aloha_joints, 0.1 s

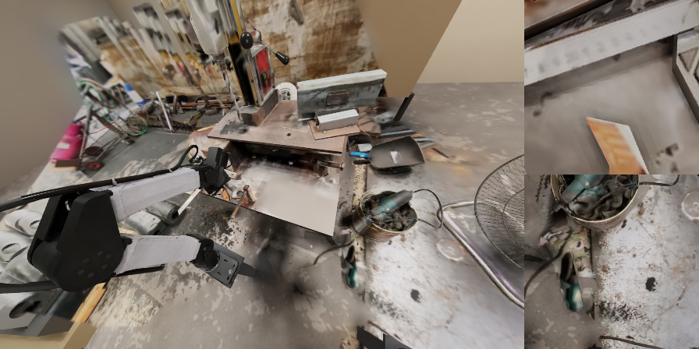R joints -13 78 99 -85 -5 -12, 277 -357 300, 46 -1 -89, 1 -100 1, 92. L joints 8 76 37 -26 -35 -49, 260 445 74, 27 63 -73, 91 -41 -1, 59. Camera 53 3 549, 49 41 -77, 42 -88 -21
[0.131, 1.330, 0.650, -0.446, -0.618, -0.855, 0.64, -0.227, 1.365, 1.733, -1.479, -0.086, -0.211, 1.00]

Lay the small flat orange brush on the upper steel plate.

[0.213, 1.456, 0.663, -0.339, -0.561, -0.816, 0.64, -0.227, 1.365, 1.733, -1.479, -0.086, -0.211, 1.00]
